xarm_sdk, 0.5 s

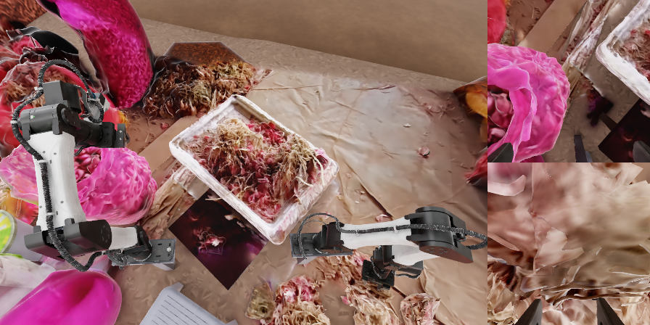R -128 -517 208, -40 -2 -92, -44 -88 21, 43. L 269 347 650, 46 -2 -89, -3 -100 1, 94. Camera -174 -36 1244, 50 -1 -86, -4 -100 -1
right.set_servo_cartesian([-128.0, -517.4, 208.0, 167.1, 20.2, -30.9])
right.set_gripper_position(392)
left.set_servo_cartesian([268.9, 347.1, 649.6, 179.4, -27.2, -1.5])
left.set_gripper_position(850)

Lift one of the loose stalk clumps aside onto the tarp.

right.set_servo_cartesian([-44.6, -518.1, 195.0, 168.7, 24.3, -33.6])
right.set_gripper_position(343)
